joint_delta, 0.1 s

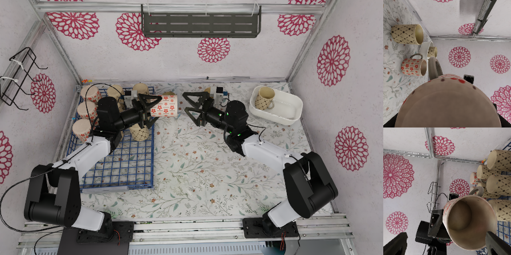R joints 29 92 54 38 -28 84, 382 -5 288, 55 83 1, 9 -5 -99, 92. L joints -10 88 51 25 47 -83, 395 104 253, 52 -84 -14, 9 -11 99, 81. Camera -104 0 913, 52 -2 -85, -3 -100 1

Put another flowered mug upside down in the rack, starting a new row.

R485500497422499420500 L545433529302524626459
